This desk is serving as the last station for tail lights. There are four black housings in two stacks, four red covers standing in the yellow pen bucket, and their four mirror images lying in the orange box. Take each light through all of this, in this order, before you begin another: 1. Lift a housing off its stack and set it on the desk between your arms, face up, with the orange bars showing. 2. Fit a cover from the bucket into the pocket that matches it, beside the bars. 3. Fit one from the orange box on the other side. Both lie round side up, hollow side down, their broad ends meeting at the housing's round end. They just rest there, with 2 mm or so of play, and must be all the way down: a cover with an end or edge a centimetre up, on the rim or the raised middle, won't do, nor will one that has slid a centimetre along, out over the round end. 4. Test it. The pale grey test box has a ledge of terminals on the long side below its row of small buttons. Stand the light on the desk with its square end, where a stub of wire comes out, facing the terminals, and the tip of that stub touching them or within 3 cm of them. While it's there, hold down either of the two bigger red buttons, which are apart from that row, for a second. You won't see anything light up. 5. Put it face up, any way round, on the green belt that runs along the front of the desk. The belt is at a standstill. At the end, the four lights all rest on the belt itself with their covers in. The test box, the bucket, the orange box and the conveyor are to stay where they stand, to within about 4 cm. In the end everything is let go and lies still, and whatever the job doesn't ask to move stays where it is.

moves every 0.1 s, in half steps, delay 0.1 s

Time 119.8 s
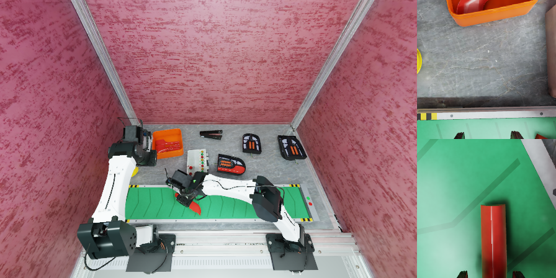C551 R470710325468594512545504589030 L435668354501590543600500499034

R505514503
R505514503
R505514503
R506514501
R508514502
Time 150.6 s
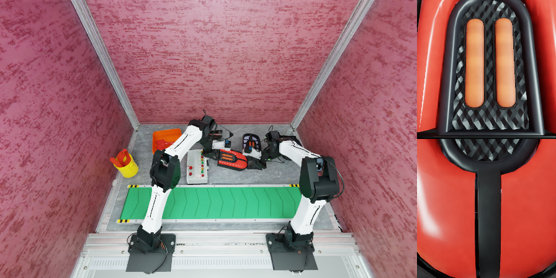C551 R554703370436577506513503599050 L514693377546588493486500401039

R466438513516492520500 L541474491500506482500
R466438513518492521500 L539476491500506482500
R466438513518492521500 L539478491500506482500
R466440513516492520500 L539478491500506482500
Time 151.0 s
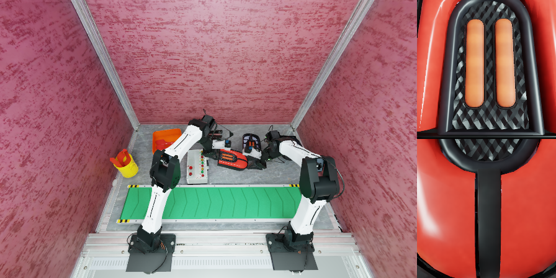C551 R554703370436577506513503599050 L514692377546588494486500401039

R454440502516490520500 L527480482500504482500
R442440493516490520500 L514480475500504482500
R426440481516488520500 L497480462500502482500
R414442472516490520500 L484484455500504482500
R407446468518490521500 L474490451500504482500
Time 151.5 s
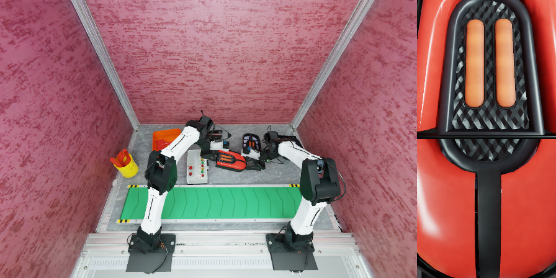C551 R551702367436577505511503599050 L510691373546588494488500401039

R402448469518490521500 L470494452500504482500
R400448471520490519500 L468496453503502480500
R400448472520490519500 L465496455505502481500
R398446472522490521500 L465494455505502479500
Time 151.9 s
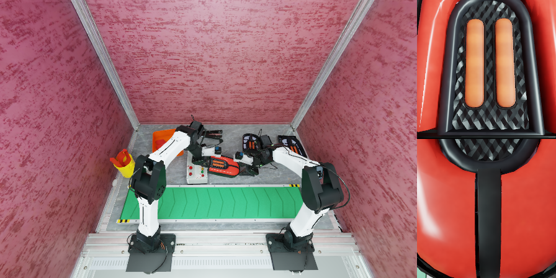C551 R539702357436577502508505600050 L498691362545589494491498400039

R399446474522490521500 L464494459505504479500
R397444474522490521500 L464494459505504479500
R397444476522490521500 L464496459505504479500
R395444473521492523500 L463496456505502479500
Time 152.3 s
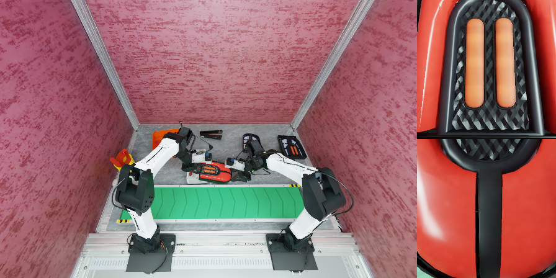C551 R529701350436577500506504600050 L488691354545589495493498400039

R395442473521492525500 L463496456503502478500
R393440473523492526500 L461496454503502478500
R393438475522492528500 L459498454503502480500
R389436476522492528500 L459500445499502479500
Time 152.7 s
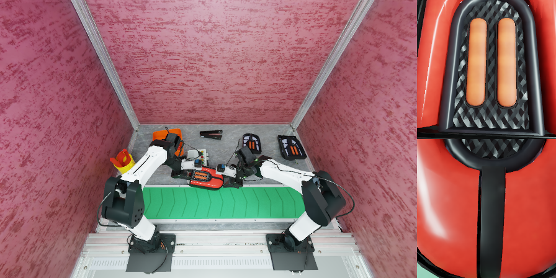C551 R518702342437578499503504600050 L477691346546589498495500400039

R386434478522492530500 L458500441496500481500
R386430479523494532500 L459502437494500480500
R383430481523494532500 L458502433494500480500
R381430482523496534500 L459504429492502480500
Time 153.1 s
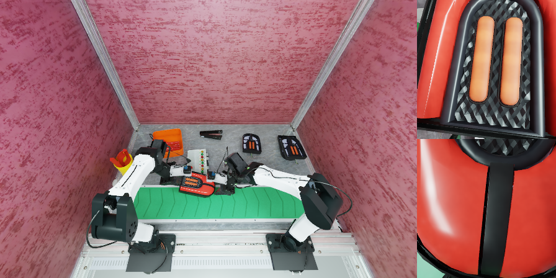C551 R506702331438578496500505600050 L465691338546589502499503400039

R378430484523496534500 L458504424490502479500
R379430490523498534500 L462506423488502481500
R380432497523500534500 L467508420486502480500
R389442511523502534500 L477520423484502480500
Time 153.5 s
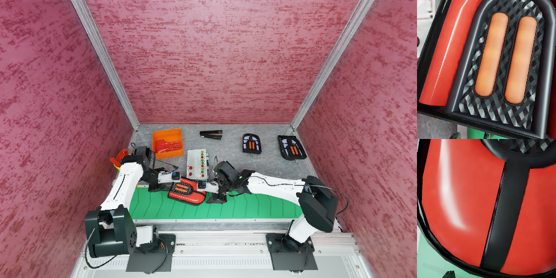C551 R498702322437578493496505600050 L455691332546589506501507400040

R395450521522504536500 L485530425482502479500
R410462532522504536500 L502542437482504479500
R420468543522504536500 L514546448482504479500
R427468547524504536500 L522544458484504480500
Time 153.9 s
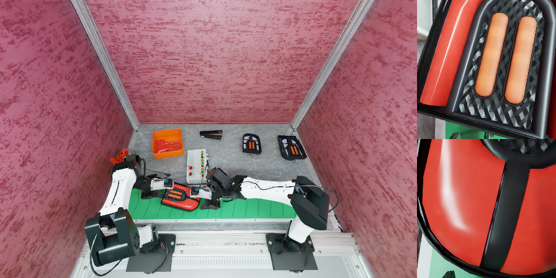C551 R492706317438578493495506600050 L449695326546588506501506400040

R430468543524502538500 L525542465484502482500
R431462541524502538500 L524536469484500482500
R431456539524500538500 L524532469484498482500
R439456539521502534500 L520526468483498484500
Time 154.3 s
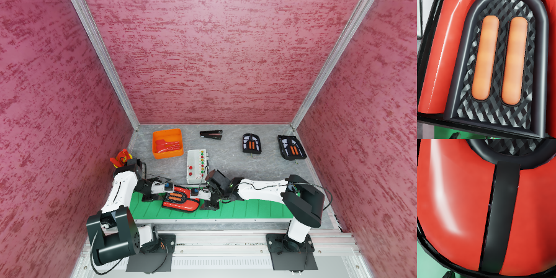C551 R491711318438578494497505600050 L449700325546588506499507400040

R450462538520502527500 L517520469483498486500
R463478535518504521500 L511518472482498490500
R478494534516506512500 L502520472483496494500
R488498534512506509500 L497520470482496496500
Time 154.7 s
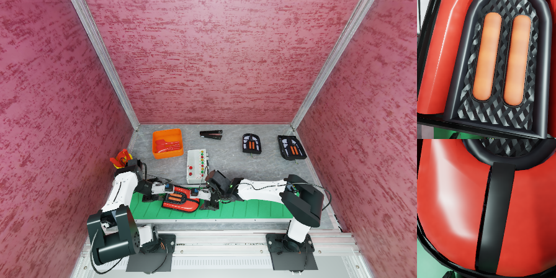C551 R491711319437578495498505600050 L448702326546589506499508400040

R497500532511506505500 L493518470482496498500
R497498530511506505500 L487510468482498498500
R497494532511506505500 L481502467480498497500
R497494530511506505500 L481482467480498497500
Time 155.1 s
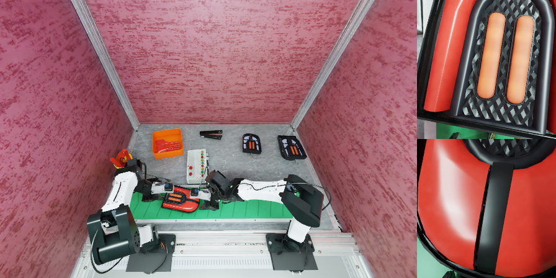C551 R491712319437577495497504600050 L447702326545589507499509400040

R497494530511506505500 L483464467480500497500
R483494529511506505500 L490458463480502497500
R469494528511506505500 L494460457478500497500
R444492530511506505500 L488482462475488500495
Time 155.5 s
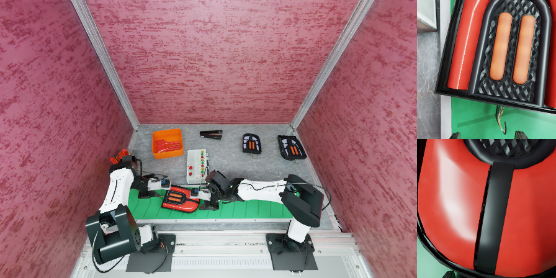C551 R490712319437577495497504600050 L445695328545589509500510400040

R421492531511506505500 L478496472474476504495
R410490532509508504500 L464508487473458508500
R412490535509508504500 L452512501474444514500
R414492535507510504500 L439512516476430517500
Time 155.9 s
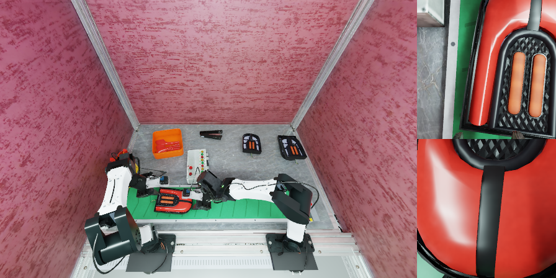C551 R480711319437577495495503600050 L443692329543589510510507401036

R414492535509510504500 L428512526479420520500
R414492535509512504500 L418510534483410519500
R413490537509512504500 L414508535483404519500
R415492540509512504500 L409504538488400516500
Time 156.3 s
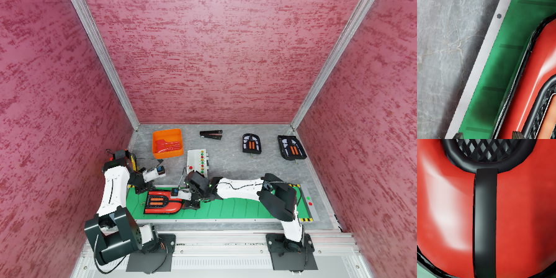C551 R467711319437577494495503600050 L436691335532592521543505410036

R415490540509512504500 L407498540493398513500
R415490540509512504500 L405496537496398509500
R413490539509512504500 L405494535500398508500
R419490539509512504500 L404488535503398505500
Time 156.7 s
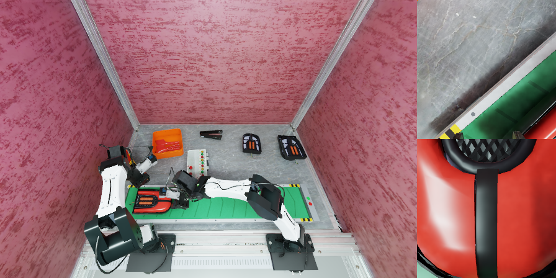C551 R455711320437578494495503600050 L426688343516593533578509438036

R427492538509512504500 L402486535507398504500
R454494539509512504500 L398478534512398501500
R473496537507512504500 L398478532517398498500
R495490530507512504500 L397474527519400496500
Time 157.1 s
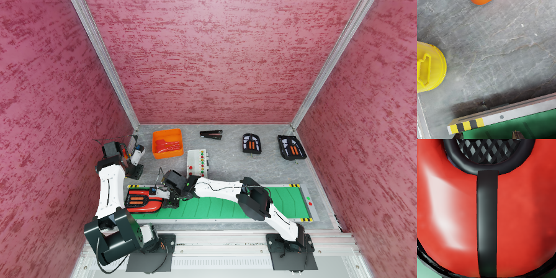C551 R445711320437577494495503600050 L416684350500590545597511479036

R501482521509512504500 L399472526522402495500
R512456519509512504500 L404472523522410495500
R518426521509510506500 L410474518522418495500
R518402527511510507500 L417480511519428496500
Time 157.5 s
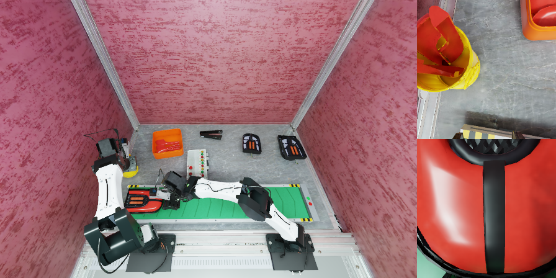C551 R447711318439579494495504600050 L405676356483582554597504524036

R517386535510512509500 L423486505515438495500
R512410538510512509500 L436496500509454498500
R503434540510512509500 L448504496501468502500
R499454539510510509500 L457512492497478503500
